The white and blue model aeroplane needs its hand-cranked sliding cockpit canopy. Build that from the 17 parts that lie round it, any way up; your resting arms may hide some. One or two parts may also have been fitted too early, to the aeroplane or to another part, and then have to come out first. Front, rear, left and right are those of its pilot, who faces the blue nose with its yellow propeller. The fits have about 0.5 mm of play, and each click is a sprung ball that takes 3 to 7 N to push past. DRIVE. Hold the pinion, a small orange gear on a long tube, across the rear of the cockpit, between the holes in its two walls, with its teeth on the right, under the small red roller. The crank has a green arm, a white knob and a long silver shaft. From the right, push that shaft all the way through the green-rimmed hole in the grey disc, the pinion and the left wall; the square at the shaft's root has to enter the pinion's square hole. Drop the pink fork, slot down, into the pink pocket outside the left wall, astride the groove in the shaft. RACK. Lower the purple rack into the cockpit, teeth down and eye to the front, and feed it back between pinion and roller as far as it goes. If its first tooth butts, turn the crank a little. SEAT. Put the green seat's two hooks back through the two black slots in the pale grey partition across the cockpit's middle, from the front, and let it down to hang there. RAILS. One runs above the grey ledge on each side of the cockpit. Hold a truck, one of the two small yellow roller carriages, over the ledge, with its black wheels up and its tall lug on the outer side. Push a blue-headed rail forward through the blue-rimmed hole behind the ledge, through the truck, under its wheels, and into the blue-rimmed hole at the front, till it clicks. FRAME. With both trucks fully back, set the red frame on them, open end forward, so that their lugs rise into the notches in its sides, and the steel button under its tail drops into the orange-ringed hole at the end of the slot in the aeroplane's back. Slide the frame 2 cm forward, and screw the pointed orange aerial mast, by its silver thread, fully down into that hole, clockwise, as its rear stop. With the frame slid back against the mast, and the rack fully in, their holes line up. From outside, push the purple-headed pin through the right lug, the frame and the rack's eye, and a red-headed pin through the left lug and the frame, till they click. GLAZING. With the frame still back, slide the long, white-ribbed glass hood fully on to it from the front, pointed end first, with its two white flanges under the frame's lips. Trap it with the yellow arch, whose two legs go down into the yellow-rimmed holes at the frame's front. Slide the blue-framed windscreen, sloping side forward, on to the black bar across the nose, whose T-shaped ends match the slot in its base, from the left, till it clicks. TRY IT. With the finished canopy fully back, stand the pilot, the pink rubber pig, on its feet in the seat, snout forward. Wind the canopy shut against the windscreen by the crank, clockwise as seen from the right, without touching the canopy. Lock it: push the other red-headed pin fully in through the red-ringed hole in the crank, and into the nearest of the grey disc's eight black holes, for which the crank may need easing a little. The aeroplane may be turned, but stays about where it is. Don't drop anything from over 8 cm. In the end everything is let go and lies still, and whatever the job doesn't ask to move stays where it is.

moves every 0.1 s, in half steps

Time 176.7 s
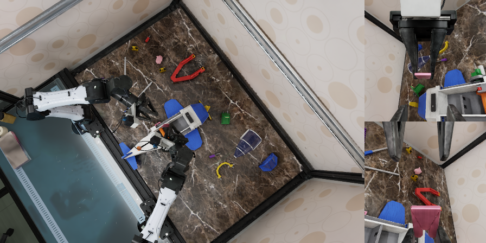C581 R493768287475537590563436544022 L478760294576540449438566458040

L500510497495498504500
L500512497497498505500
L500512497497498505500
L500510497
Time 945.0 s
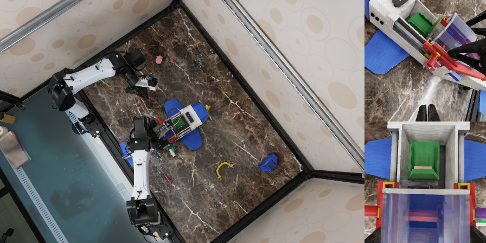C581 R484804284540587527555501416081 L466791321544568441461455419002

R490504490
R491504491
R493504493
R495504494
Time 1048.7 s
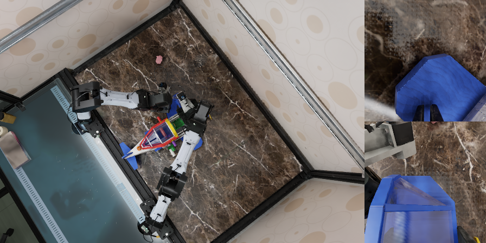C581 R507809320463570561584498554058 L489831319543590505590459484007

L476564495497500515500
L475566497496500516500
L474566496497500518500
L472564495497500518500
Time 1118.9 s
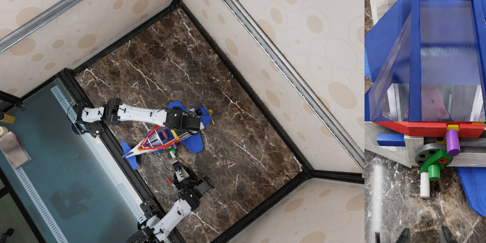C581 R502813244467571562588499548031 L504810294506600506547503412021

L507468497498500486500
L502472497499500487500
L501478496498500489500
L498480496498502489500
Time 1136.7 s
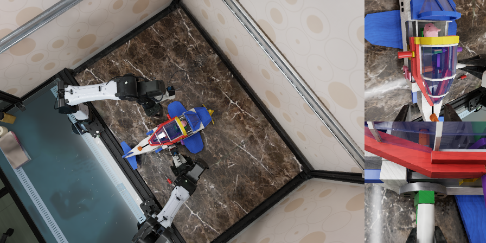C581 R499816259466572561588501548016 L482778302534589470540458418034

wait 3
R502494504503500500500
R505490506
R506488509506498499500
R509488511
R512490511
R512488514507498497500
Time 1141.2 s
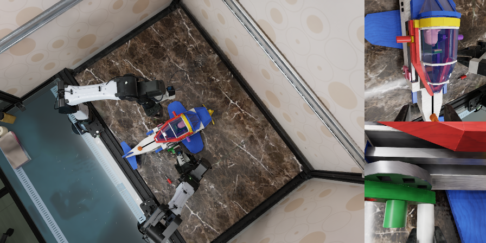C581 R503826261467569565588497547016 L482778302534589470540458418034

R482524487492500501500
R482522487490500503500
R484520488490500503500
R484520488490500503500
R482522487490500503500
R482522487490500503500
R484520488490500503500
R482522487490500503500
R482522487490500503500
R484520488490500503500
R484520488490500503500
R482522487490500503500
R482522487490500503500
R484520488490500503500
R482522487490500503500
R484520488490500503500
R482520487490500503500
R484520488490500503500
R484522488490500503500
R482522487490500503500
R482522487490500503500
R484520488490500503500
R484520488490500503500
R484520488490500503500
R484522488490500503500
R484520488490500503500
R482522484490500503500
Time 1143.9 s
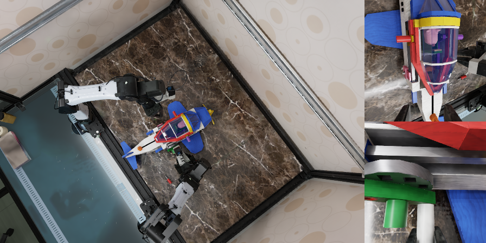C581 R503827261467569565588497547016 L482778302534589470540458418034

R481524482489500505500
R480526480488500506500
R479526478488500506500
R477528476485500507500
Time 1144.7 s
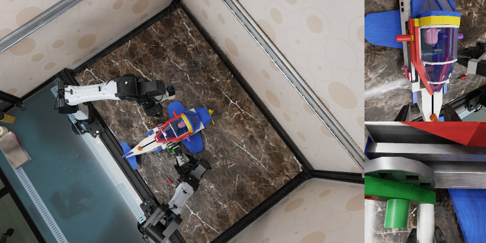C581 R503827261467569564588498547016 L482778302534589470540458418034

R475530473486500510500
R475530473484500508500
R475528473484498508500
R475528473484498508500
R475528473484498508500
R477528474486500510500
R477528474486500510500
R479528475487500508500
R500500500500500500500
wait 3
R502498501500500500500
R505494503
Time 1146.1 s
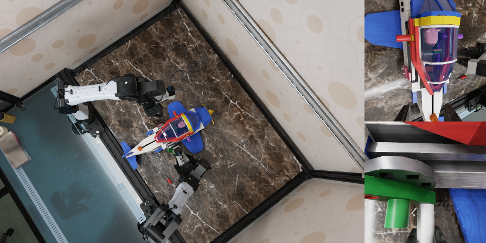C581 R503827261467569564588498547016 L482778302534589470540458418034

R510492507502500497500
R510490507
R510492507
R508492506
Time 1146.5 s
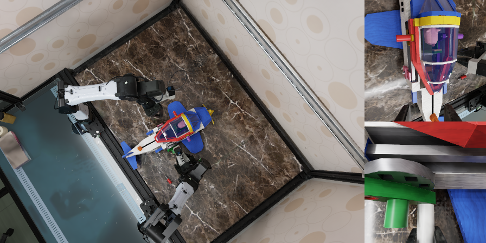C581 R503827261467569564588498547016 L482778302534589470540458418034

R505496503501500498500
R501500498500500500500
R500502497
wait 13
R498498499
R500496500
hold
hold
hold
hold
R500498500499500502514
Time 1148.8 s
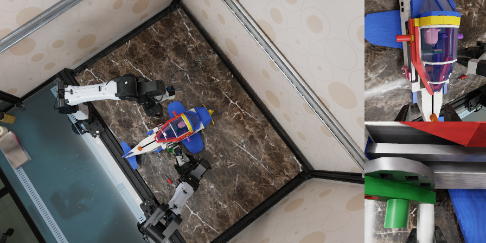C581 R503827261467569564588498547018 L482778302534589470540458418034

R500498500499500502507
R502496501
R504494505
R505494506
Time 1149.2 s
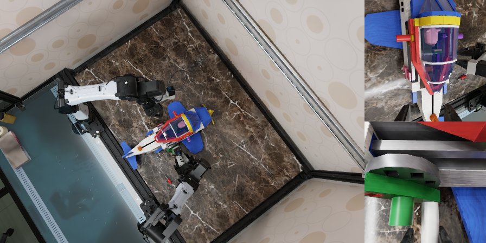C581 R502828260466570563588500548023 L482778302534589470540458418034

R505494506
R505494506
R505494506501500498506
R505494506501500498506
R504494508
R506492509
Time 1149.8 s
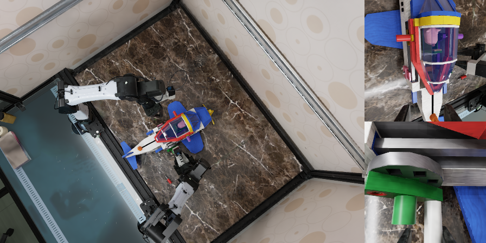C581 R502828260466570563588500548028 L482778302534589470540458418034

R507492510
R510492510
R510492510
R510492510
R509492509
R509492509
R509492509
R509492509
R509492509
R507492510
R507492510
R507494507
R508494506
R507496505
R505496506
R505496506
R505496506
R505496506
R505496506
R505494506
R508496506
R507496505
R507496505
R505496506
R505496506
R505496506
R505496506
R507492500
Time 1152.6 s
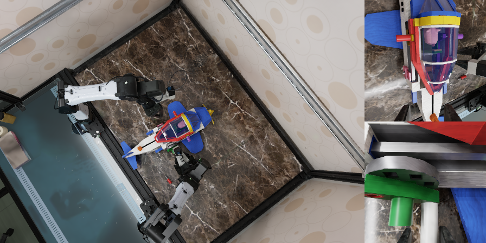C581 R503827260466570563588499548028 L482778302534589470540458418034

R509490494
R510482483499500502500
R514474470
R518458454
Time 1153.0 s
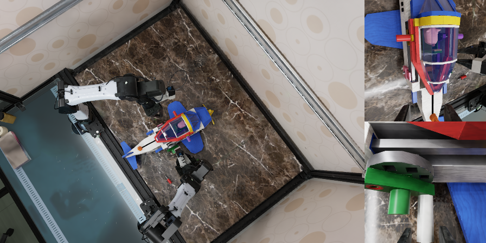C581 R505825258467570563588500547028 L482778302534589470540458418034

R516450440497496500500
R492462408489490495500
R470478380480484490500
R448496357471478489506
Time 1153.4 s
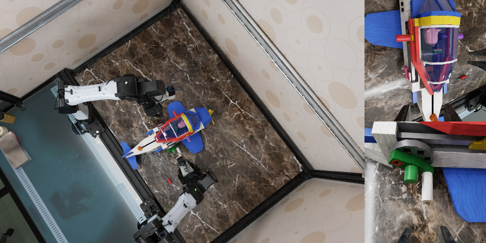C581 R508816247470572562587494548030 L482778302534589470540458418034

R436514339464476489506
R429524331458476490506
R429524328457474491500
R432538372465476494500
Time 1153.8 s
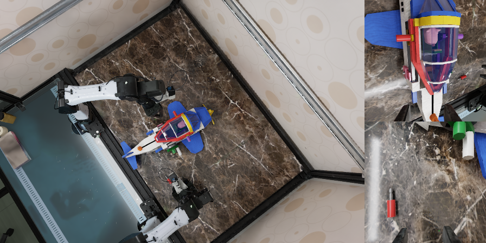C581 R503816226475583551583492555036 L482778302534589470540458418034

R436554415470480501500
R444558455477484505500
R459548475484490506500
R479532488489494502500
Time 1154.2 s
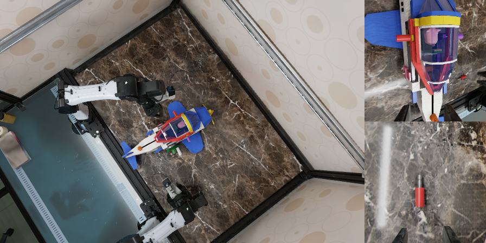C581 R496822220471586542579496561036 L482778302534589470540458418034

R485526490492498501500
R485522490492498501500
R485520487491500506500
R483518486491500506500
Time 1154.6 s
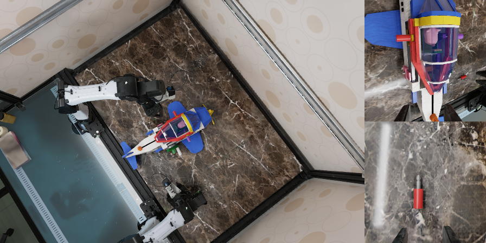C581 R496823221473586542578495562036 L482778302534589470540458418034

R484516484491500506500
R484516484491500506500
R484516484491500506500
R484516484491500506500
R484516484491500506500
R483516483490500507500
R483516483490500507500
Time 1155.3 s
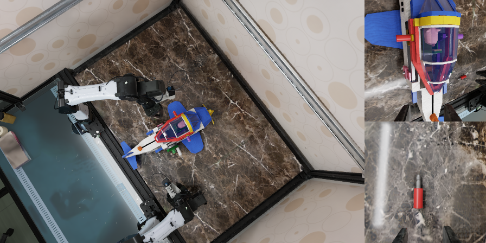C581 R496823220472587542578495562036 L482778302534589470540458418034

R483514486491500506500
R485510487492500504500
R487510488494500505500
R487508488494500505500
R487508488494500505500
R487508488494500505500
R488508489494500505500
R487508488494500505500
R488508489494500505500
R488508489494502505500
R488508489494502505500
R488508489494500505500
R490506490494500505500
R490506490495500504500
R490506490495500504500
R489506492495500504500
R489506492495500504500
R490506490495500504500
R490506490495500504500
R490506490495500504500
R489506492495500504500
R487508488494500505500
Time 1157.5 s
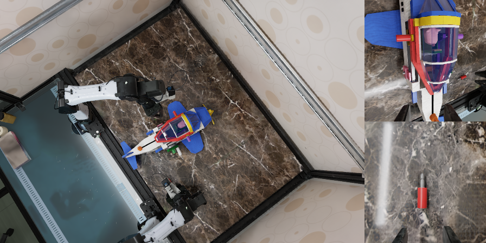C581 R496824219472587540578497562036 L482778302534589470540458418034

R487508488491500506500
R487506491492500504500
R489506492494502505500
R490504493495502504500
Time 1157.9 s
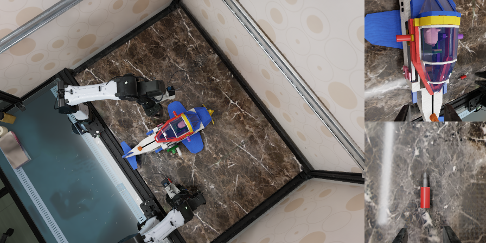C581 R495825219471587539578498562036 L482778302534589470540458418034

R490504493495502504500
R492504494
R492504494
R492504494
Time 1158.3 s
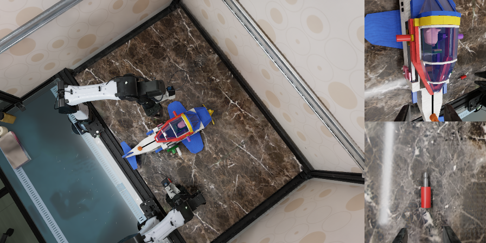C581 R495825219471587539579499561036 L482778302534589470540458418034

R492504494
R492502494
R493502495
R495500497
R497500498
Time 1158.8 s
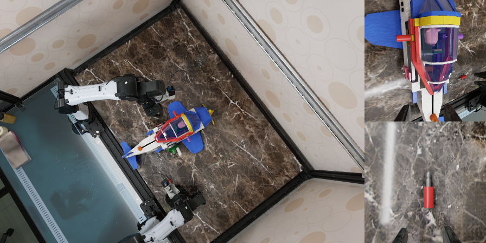C581 R494825218470588538579500561036 L482778302534589470540458418034

R496500499
R496500499
hold
hold
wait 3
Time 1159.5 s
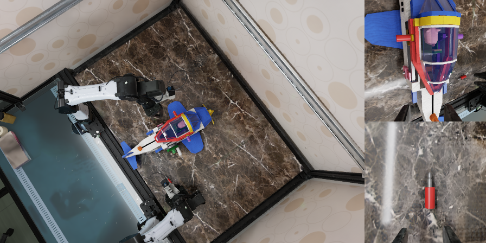C581 R494825218470588538579501561036 L482778302534589470540458418034

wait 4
R503498502503498500500
R507498505504498498500
R507498505
R507498505
R507498505
R507498505
R507498505
R507498505
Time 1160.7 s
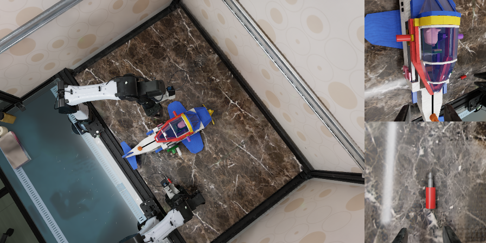C581 R494825218470588537578500562036 L482778302534589470540458418034

R505498503
R505496503
R505496503
R505496503
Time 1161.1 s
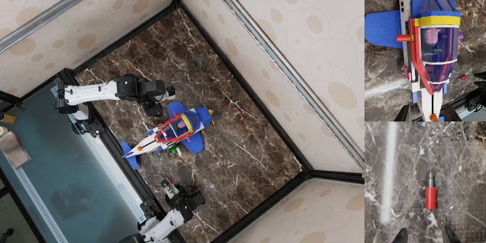C581 R494825218470588537578500563036 L482778302534589470540458418034

R505496503
R505496503
R505496503
R505496503
R504496505
R504496505
R504496505
R504496505
R504496505
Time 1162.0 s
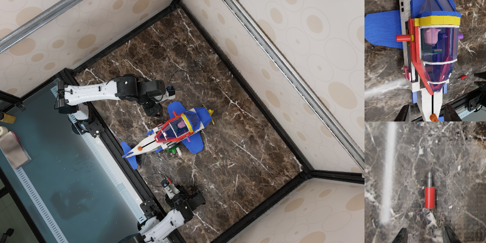C581 R494825218470588538578500562036 L482778302534589470540458418034

R502498504
hold
hold
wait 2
R497508505
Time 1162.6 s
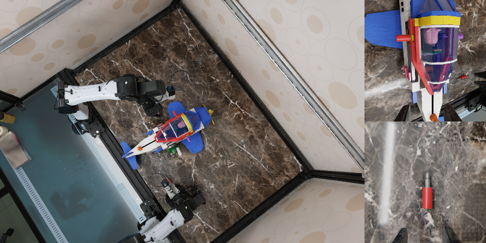C581 R495825219471587539578499562036 L482778302534589470540458418034

R492518511503500502500
R488528516
R483536517
R482536514
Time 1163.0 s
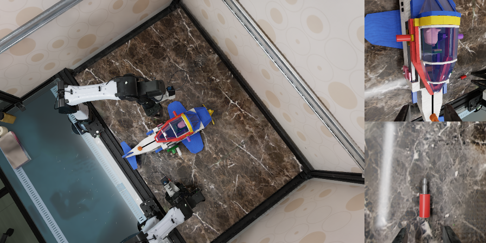C581 R494828221470587540578498563036 L482778302534589470540458418034

R487528511
R490524510
R490522507
R487524505500502503500
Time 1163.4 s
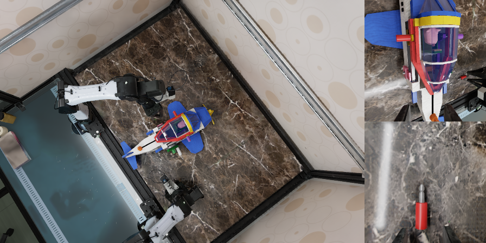C581 R493831223470587540578497563036 L482778302534589470540458418034

R486522502
R486522502499502504495
R485520504500500503495
R487516501498500503495
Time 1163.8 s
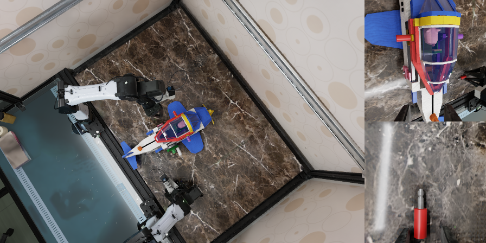C581 R493833224470586541578497562032 L482778302534589470540458418034

R487512498
R490510497
R489508495
R489508495
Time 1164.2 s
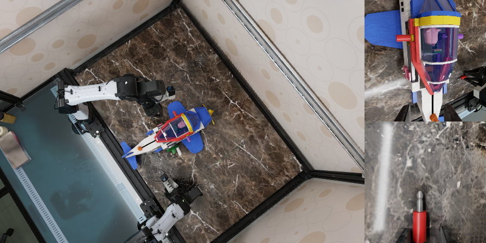C581 R492833225470586541578498562031 L482778302534589470540458418034

R489508495
R489508495
R490508493
R489508492
R489508492
R489508492
R490508493
R490508493
R490508493
R490508493
R490506493
R490506493
R492506494
R492506494
R492506494
R492506494
R492506494
R492506494
R495504497
R497502498
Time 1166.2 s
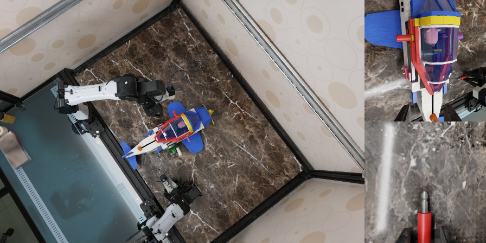C581 R491834224469586541578499562031 L482778302534589470540458418034

hold
R498502499500500500470
R497502498500500500470
R498502499500500500487
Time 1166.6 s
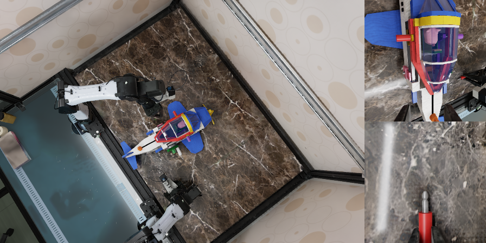C581 R491834224469586541578499562012 L482778302534589470540458418034

R498502499500500500489
R498502499500500500489
R498502499500500500488
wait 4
R500492497
R500484497
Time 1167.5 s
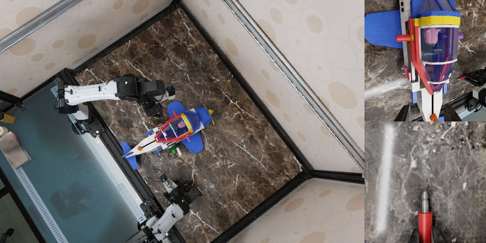C581 R491834224469586541578499562012 L482778302534589470540458418034

R500462497
R500442500
R515420523502506494490
R526408546503512492490
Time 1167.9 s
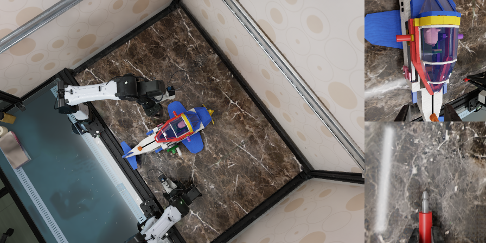C581 R491826226470585543578496562012 L482778302534589470540458418034

R540418578504522491490
R554430600505532486490
R550454605505534486490
R550470605506534485490
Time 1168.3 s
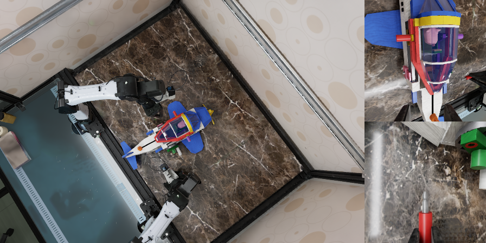C581 R494818239477586545583493556012 L482778302534589470540458418034

R536486587507528487490
R526492573508522489490
R521488557510516490490
R521486547509512491490
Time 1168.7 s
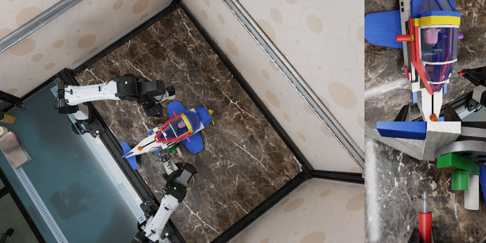C581 R494819247481586547586492550012 L482778302534589470540458418034

R520484537509510491490
R521484532506508492490
R521482530507506490490
R520482527507504490490
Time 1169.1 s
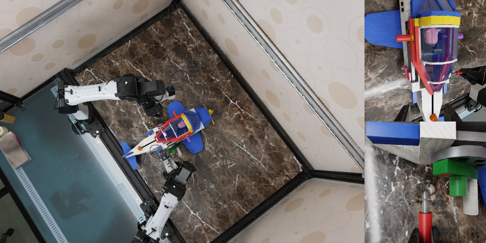C581 R494820248482587547587492548012 L482778302534589470540458418034

R521480525509504491490
R523478524509504491490
R521478522509504491490
R521478522509502491490
R521478522509502491490
R521480522509502491490
R521480522509502491490
R521480522509502491490
R521480522509502491490
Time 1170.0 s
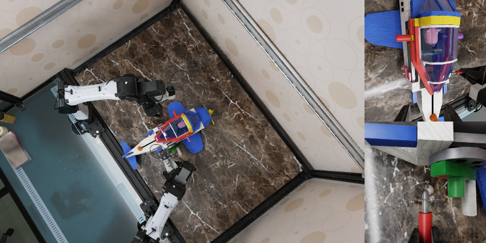C581 R494820249483587547588491547012 L482778302534589470540458418034

R519480521509502491490
R519480518506502492490
R517482517506502492490
R517482517505502493490
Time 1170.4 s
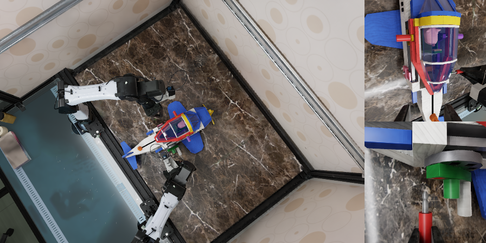C581 R495819249484586548588490547012 L482778302534589470540458418034

R514484515505502493490
R514484515505502493490
R512486514505502493490
R512486514505502493490
R512486514503502495490
R512486514505502496490
R512486514506502495490
R512486514506502495490
R512486514505502496490
R512486514505502496490
R512486514505502496490
R511486515503502495490
R509486519
R508486520502502497490
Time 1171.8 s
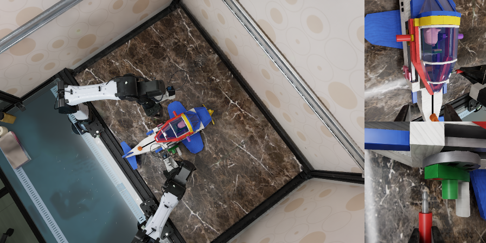C581 R495819250484586548588490547012 L482778302534589470540458418034

R506486522
R509486519
R510486517
R511486515505502496490
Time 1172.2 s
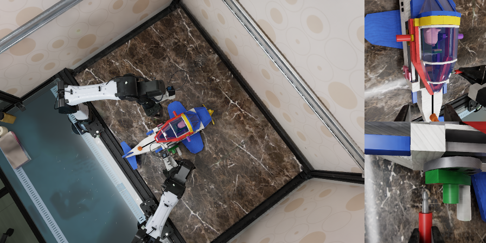C581 R495819251484587547588491547012 L482778302534589470540458418034

R511486515505500496490
R511486515505500496490
R511486515505500496490
R511484515506500495490
R513484517506500495490
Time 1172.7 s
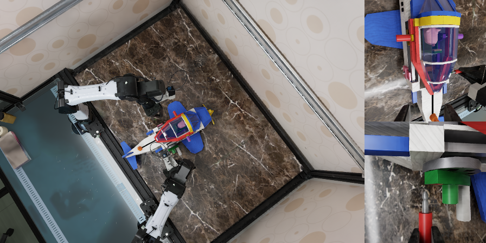C581 R495819251484586548588491547012 L482778302534589470540458418034

R512486514505500496490
R509488511
R509490511
R509490509
R509492509
R509490509
R507490510
R507490510
R509490509
R509490509
R509490509
R509490509
R507490510
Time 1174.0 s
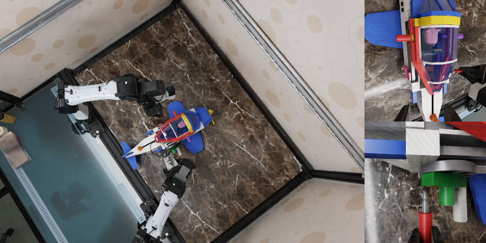C581 R495819252484586548588490547012 L482778302534589470540458418034

R506492509
R504494505
R505498503
R503498502
R502498504
R502498504
R503498502
R505498503
R503498502
R503498502
R502498504
R502498504
R505498503
R508498503
R507496505
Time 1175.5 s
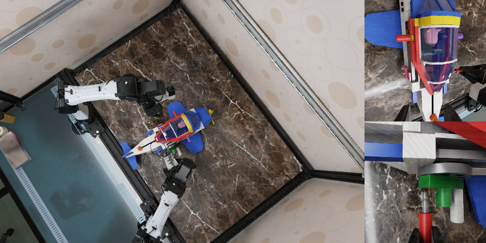C581 R496818252485586549588489547012 L482778302534589470540458418034

R505496503
R505496503
R503498502
R503498502
R503498502
R503498502
R503498502
R503498502
R503498502
R503498502
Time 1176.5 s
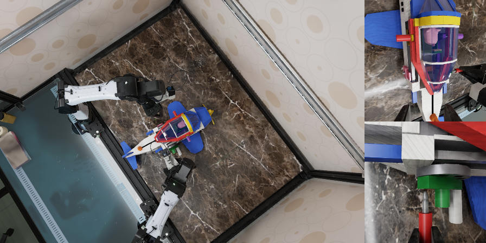C581 R496818252485586549588489547012 L482778302534589470540458418034

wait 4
R503498502
R505496503
R503496502
hold
